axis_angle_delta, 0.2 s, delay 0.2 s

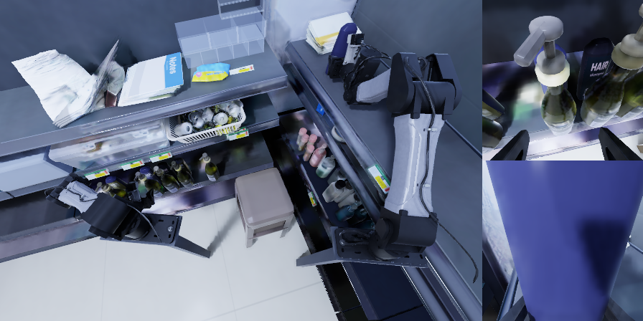R 670 -294 597, 98 16 -9, 16 -99 0, 57. L 222 549 178, 88 15 -45, 17 -98 1, 69. Camera -84 -1 1078, 49 8 -87, 8 -100 -5

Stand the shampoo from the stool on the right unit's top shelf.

right position: 0.4 -1.0 -0.3; rotation: 0.21 -0.63 -0.75 2.7; gripper: 1.7
